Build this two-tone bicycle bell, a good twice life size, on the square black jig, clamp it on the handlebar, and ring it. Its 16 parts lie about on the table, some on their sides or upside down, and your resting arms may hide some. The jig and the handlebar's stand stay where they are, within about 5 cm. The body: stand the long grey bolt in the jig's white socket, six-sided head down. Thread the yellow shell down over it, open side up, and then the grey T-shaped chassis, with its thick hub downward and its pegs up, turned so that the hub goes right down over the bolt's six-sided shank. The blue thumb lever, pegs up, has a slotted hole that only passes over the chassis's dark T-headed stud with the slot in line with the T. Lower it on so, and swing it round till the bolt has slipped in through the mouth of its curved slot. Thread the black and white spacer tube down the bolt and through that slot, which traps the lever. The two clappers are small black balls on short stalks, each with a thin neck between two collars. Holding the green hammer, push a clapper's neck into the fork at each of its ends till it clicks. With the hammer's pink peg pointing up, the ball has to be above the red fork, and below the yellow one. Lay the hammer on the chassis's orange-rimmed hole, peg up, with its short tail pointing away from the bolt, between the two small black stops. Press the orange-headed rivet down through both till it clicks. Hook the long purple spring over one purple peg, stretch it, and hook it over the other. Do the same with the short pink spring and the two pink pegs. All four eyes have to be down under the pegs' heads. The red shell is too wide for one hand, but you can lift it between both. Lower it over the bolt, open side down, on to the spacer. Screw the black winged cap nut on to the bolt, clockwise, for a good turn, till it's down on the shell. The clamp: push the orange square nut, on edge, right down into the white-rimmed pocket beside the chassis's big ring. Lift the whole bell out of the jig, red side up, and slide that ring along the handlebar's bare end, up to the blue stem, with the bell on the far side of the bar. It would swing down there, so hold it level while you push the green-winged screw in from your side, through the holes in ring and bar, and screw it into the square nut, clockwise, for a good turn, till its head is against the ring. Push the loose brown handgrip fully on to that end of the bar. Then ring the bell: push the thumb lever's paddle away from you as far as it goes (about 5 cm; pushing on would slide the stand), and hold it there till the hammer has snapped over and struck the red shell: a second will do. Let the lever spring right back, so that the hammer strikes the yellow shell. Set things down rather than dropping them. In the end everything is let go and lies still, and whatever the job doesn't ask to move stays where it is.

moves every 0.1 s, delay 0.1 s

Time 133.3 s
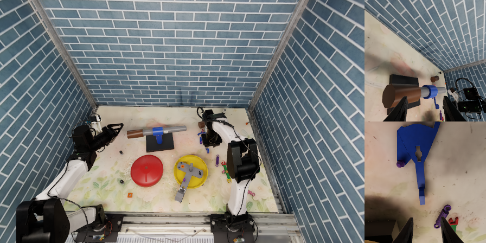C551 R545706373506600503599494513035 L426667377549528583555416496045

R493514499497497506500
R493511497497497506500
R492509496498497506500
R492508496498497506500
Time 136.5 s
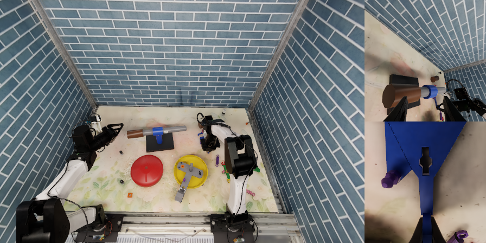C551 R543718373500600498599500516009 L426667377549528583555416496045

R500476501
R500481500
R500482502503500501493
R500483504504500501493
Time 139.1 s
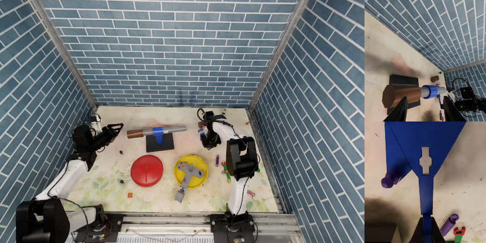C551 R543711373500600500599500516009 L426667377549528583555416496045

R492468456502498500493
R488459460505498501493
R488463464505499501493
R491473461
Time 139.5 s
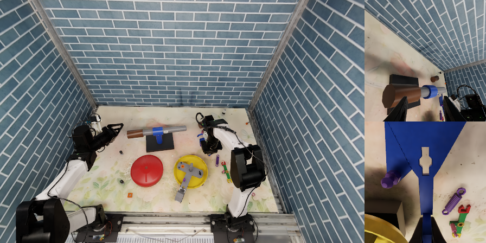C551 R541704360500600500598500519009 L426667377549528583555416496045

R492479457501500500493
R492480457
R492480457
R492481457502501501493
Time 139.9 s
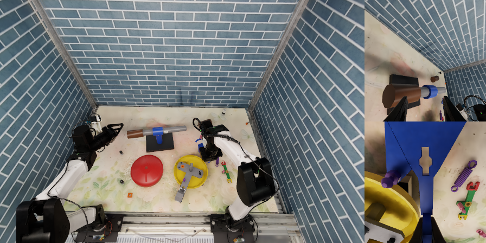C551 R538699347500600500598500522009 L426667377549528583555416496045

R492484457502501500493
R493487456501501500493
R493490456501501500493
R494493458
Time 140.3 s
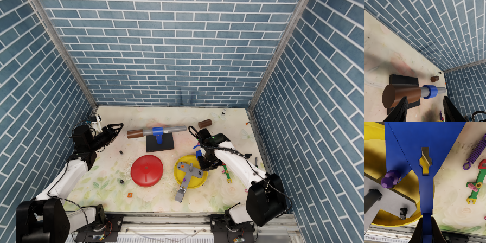C551 R535695333500600501597500525009 L426667377549528583555416496045

R496494470
R497496476502503500493
R498498479502503500493
R498500479
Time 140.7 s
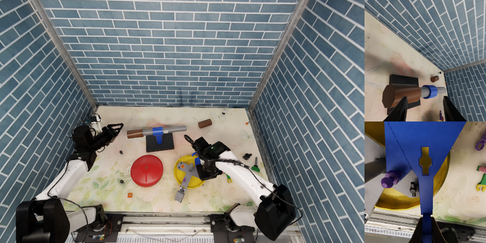C551 R533694323500600501597500526009 L426667377549528583555416496045

R498498483502502500493
R499498487502502500493
R499498489502502500493
R500498490502502500493
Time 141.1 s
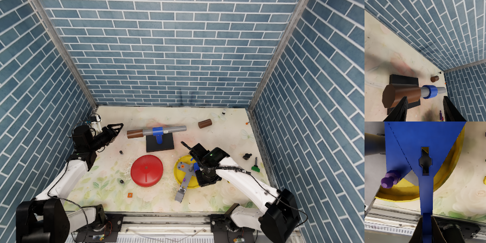C551 R532695317500600500597500526009 L426667377549528583555416496045

R500498491503502501493
R500498491503502501493
R500498492502502500493
R499497495
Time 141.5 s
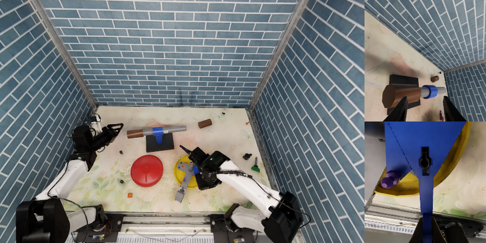C551 R531695314500600501597500526009 L426667377549528583555416496045

R500497498
R501497499
R501497500
R501497500
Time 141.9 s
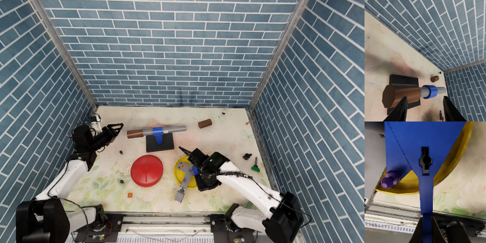C551 R531695313500600501597500525009 L426667377549528583555416496045

R501497500
R501498500
R501498500
hold
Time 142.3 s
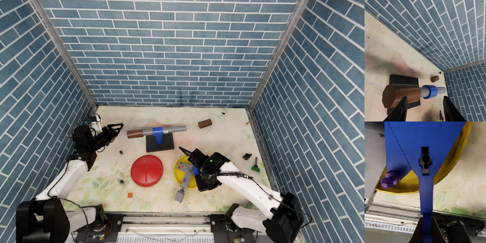C551 R531695313500600501597499525009 L426667377549528583555416496045

hold
hold
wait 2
R500502500501499499493
R499505500
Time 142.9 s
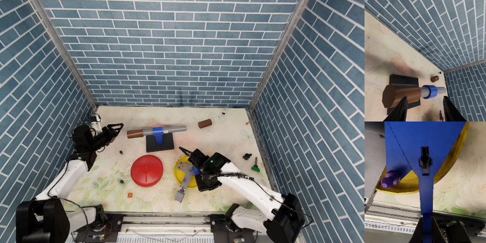C551 R531694313500600502597499524009 L426667377549528583555416496045

R499505500
R499503501
R498501503
R497501503
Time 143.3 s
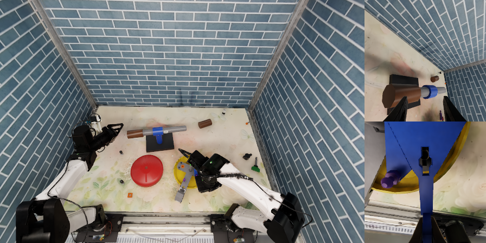C551 R532695312502600502597497525009 L426667377549528583555416496045

R497501503
R497501503
R498501502
R498501502
hold
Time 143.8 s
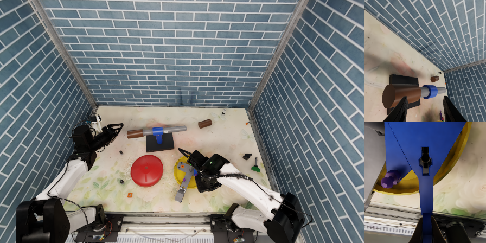C551 R531696313501600503597498525009 L426667377549528583555416496045

hold
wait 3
R501501500
R501503500501499500493
R501505500
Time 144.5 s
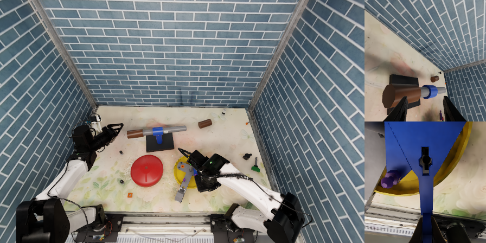C551 R531696313501600503597498525009 L426667377549528583555416496045

R500505500
R499505501
R499506502
R499506501
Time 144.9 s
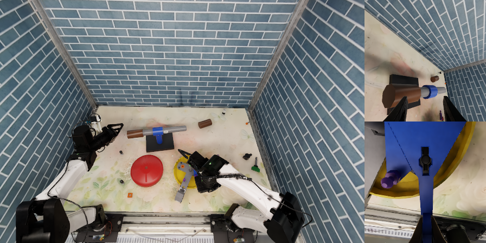C551 R531698313502600504597497525009 L426667377549528583555416496045

R499506501
R499507501
R499506501
R499507501
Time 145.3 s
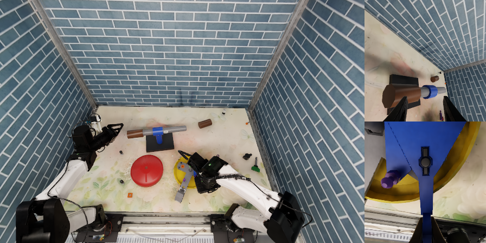C551 R531700313502600504597497525009 L426667377549528583555416496045

R499507501
R500508500
R500500500
R500500500500500500493
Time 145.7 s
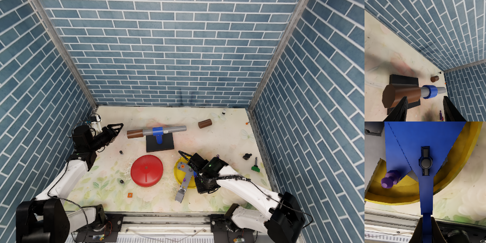C551 R532701313501600505597498525009 L426667377549528583555416496045

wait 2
R504500502500493500493
R508500504499485500493
R512500506499479500493
R513500506499474500493
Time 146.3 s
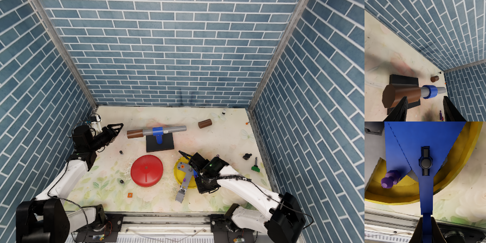C551 R533701314501600505595497531009 L426667377549528583555416496045

R512501505498472500493
R512501505499471500493
R512501507499469500493
R512501508500468499493
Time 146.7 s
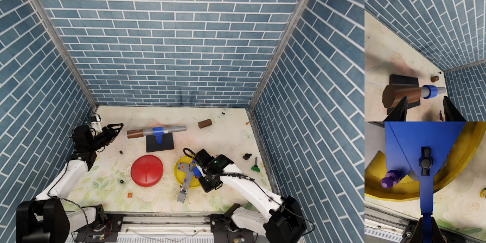C551 R537700316500600504586498551009 L426667377549528583555416496045

R508501505500476499493
R507501505500478500493
R507501506500479500493
R507501506500479500493
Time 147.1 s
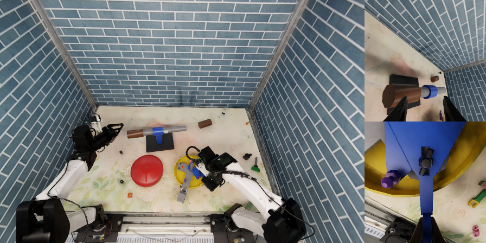C551 R540700318499600504573498568009 L426667377549528583555416496045

R505501506499478500493
R505501507499478500493
R504500508499478500493
R503500506499482500493
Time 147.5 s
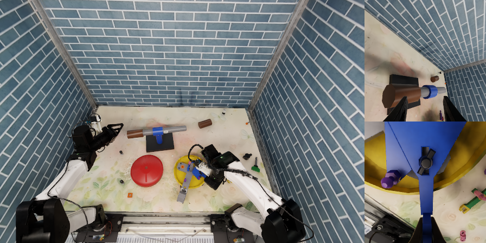C551 R542701320499600504563498578009 L426667377549528583555416496045

R501500504499487500493
R500500502499491500493
R499500501499493500493
R499500501499494500493
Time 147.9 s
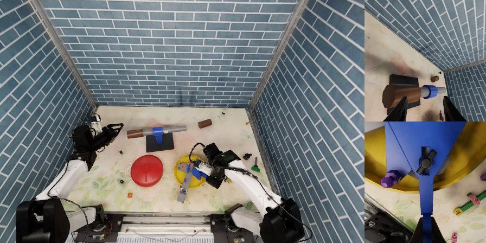C551 R542700321499600504556497583009 L426667377549528583555416496045

R499500500499495500493
R499501500499495500493
R498501500499496501493
R498501499499496501514
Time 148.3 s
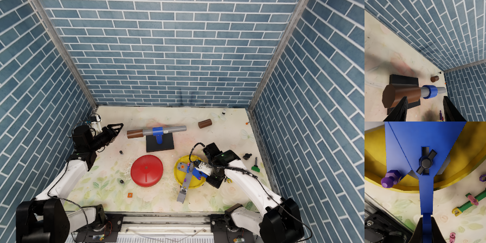C551 R543700322499600504554497584009 L426667377549528583555416496045

R498501499499497501514
R499501499499497501511
R499500499
hold
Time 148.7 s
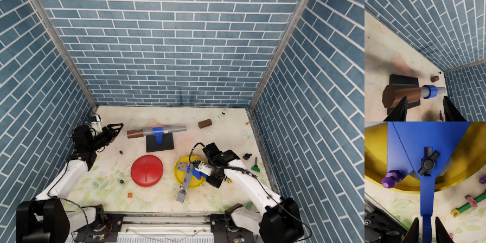C551 R543701322499600504551497586021 L426667377549528583555416496045

hold
hold
hold
hold
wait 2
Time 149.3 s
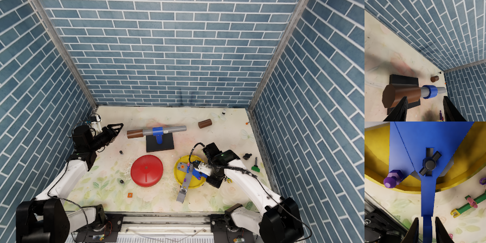C551 R542701322499600504550497586021 L426667377549528583555416496045

hold
hold
hold
R501485499500503499500
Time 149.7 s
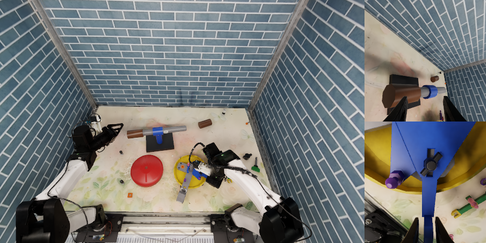C551 R542701322498600503551498586021 L426667377549528583555416496045

R501470499501504499500
R504464513503507501500
R508465525505509502500
R510480520503507501500
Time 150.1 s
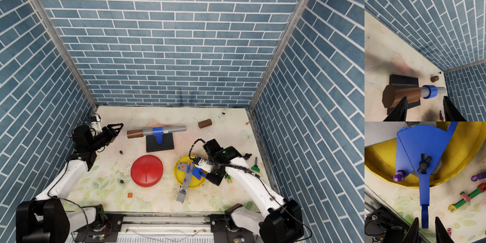C551 R542692325496600508557496582021 L426667377549528583555416496045

R511493524502506501505
R510501530503504502505
R510502541506505504500
R506499539508503504500
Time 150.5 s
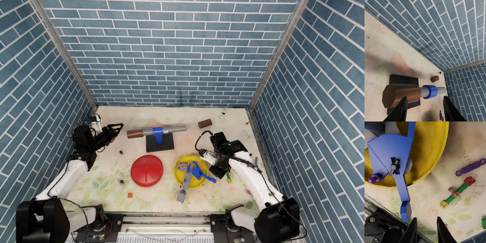C551 R548692332496600507565497576025 L426667377549528583555416496045

R504498543510502505500
R505498546511502505500
R507499552511504505500
R506498544510503504500
